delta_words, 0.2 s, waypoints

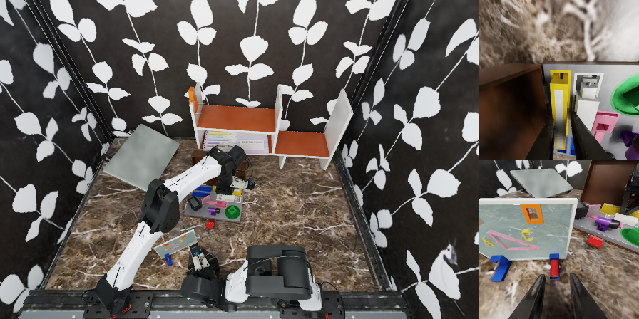R -138 851 288, -42 37 83, 89 -1 45, 36. L -37 845 544, 6 99 15, -14 16 -98, 24. Camera 882, 1 76 65, 100 -2 0

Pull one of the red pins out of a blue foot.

R left 11 down 3 away 8 ccw 1 close 1 L close 1
